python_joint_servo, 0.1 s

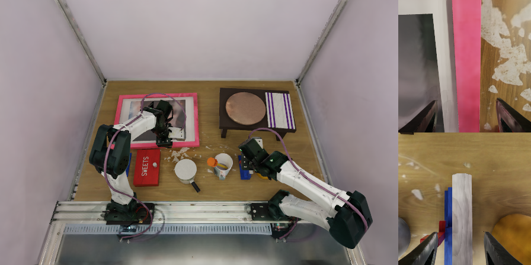R joints 41 56 35 -45 19 37, 202 -204 91, 51 0 -86, 0 -100 0, 34. L joints -21 104 69 -49 9 67, 313 157 40, 4 -19 -98, -100 -4 -4, 44. Camera -173 16 950, 51 0 -86, 0 -100 0
right.servo_j([0.712, 0.976, 0.617, -0.784, 0.338, 0.639])
right.gripper.move(0.034)
left.servo_j([-0.362, 1.814, 1.203, -0.853, 0.155, 1.167])
left.gripper.move(0.044)

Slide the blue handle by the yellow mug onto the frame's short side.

right.servo_j([0.714, 0.963, 0.592, -0.755, 0.338, 0.630])
right.gripper.move(0.033)
left.servo_j([-0.365, 1.855, 1.192, -0.833, 0.150, 1.156])
